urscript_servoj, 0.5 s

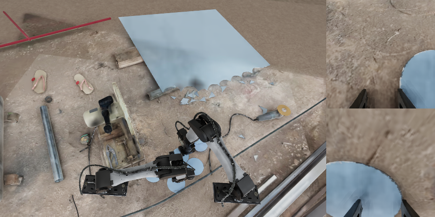R joints 35 164 77 -3 -3 10, 272 -108 16, -5 4 -100, 41 -91 -6, 51. L joints -75 181 100 -15 -52 -93, 222 -2 15, 74 27 -61, 29 -95 -7, 40. Camera -111 44 1224, 52 1 -85, 5 -100 2
servoj([0.6063, 2.8652, 1.3357, -0.0596, -0.0597, 0.1812]) # right
rq_move(115) # right
servoj([-1.3102, 3.1579, 1.7371, -0.2674, -0.9092, -1.6314]) # left
rq_move(144) # left

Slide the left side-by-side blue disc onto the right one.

servoj([0.6375, 2.8155, 1.3389, -0.1001, -0.0746, 0.1865]) # right
rq_move(118) # right
servoj([-1.3084, 3.1591, 1.7433, -0.2151, -0.8572, -1.6213]) # left
rq_move(140) # left
